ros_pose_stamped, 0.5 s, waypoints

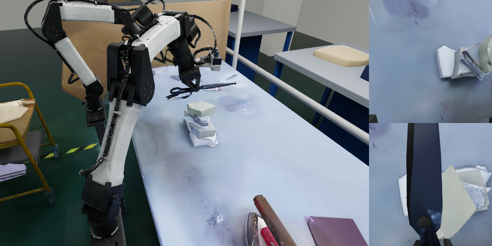R 371 12 195, 38 0 -93, -28 -95 -12, 18. L 318 247 216, 56 -49 -67, -28 -87 41, 94. Camera 81 -664 570, 28 76 -59, 94 -34 0
right_pose: {position: {x: 0.3712, y: 0.0121, z: 0.1950}, orientation: {x: -0.970, y: 0.149, z: -0.190, w: 0.031}}
right_gripper: {position: 0.0183}
left_pose: {position: {x: 0.3184, y: 0.2475, z: 0.2162}, orientation: {x: 0.911, y: -0.065, z: 0.324, w: 0.247}}
left_gripper: {position: 0.0937}

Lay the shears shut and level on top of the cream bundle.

right_pose: {position: {x: 0.3741, y: 0.0025, z: 0.1444}, orientation: {x: -0.979, y: 0.142, z: -0.146, w: -0.017}}
right_gripper: {position: 0.0000}
left_pose: {position: {x: 0.3184, y: 0.2472, z: 0.2164}, orientation: {x: 0.911, y: -0.065, z: 0.325, w: 0.247}}
left_gripper: {position: 0.0939}
